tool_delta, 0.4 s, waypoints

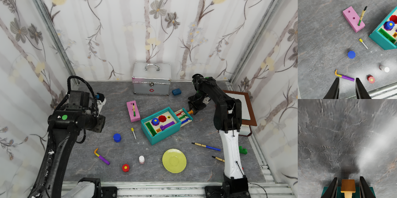R 280 857 595, -11 99 -7, 49 -1 -87, 37. L -211 617 369, 16 86 49, 95 1 -32, 27. Camera 881, 0 78 63, 100 0 0

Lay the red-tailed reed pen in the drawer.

R496511455498503498501 L500500500500500500501
